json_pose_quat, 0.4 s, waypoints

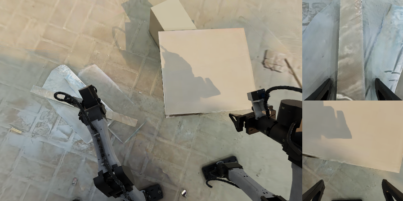R 275 -272 306, 47 -1 -88, -3 -100 0, 93. L 535 350 92, 34 48 -81, 80 -60 -2, 68. Camera 348 99 890, 14 -9 -99, -32 -95 4
{"right": {"position": [0.275, -0.272, 0.306], "rotation": [0.003, 0.970, -0.017, 0.244], "gripper": 0.093}, "left": {"position": [0.535, 0.350, 0.092], "rotation": [0.149, -0.852, -0.423, -0.271], "gripper": 0.068}}

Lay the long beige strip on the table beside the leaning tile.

{"left": {"position": [0.537, 0.354, 0.077], "rotation": [0.147, -0.850, -0.426, -0.272], "gripper": 0.050}}
